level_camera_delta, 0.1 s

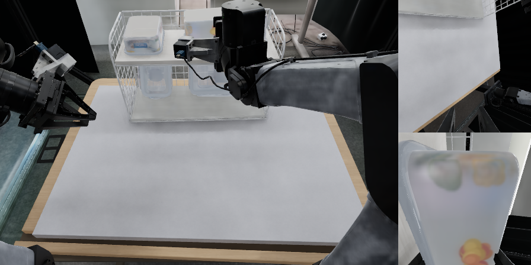R 57 301 559, -6 18 98, -4 -98 18, 60. L -212 344 338, 71 68 18, 70 -68 -19, 30. Camera 556, -1 75 66, 100 1 0

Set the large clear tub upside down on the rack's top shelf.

R506491514507504503459 L500500500500500500501
